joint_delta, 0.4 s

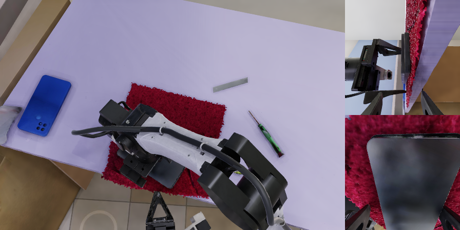R joints 50 117 81 -57 0 -5, 231 51 17, -3 -3 -100, 82 -57 -1, 92. L joints -97 147 53 -85 -79 -88, 144 32 14, 100 7 0, 0 0 -100, 51. Camera -6 2 946, 36 -1 -93, -2 -100 0

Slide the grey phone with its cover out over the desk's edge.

R514500499498494522499 L490510501508510499499
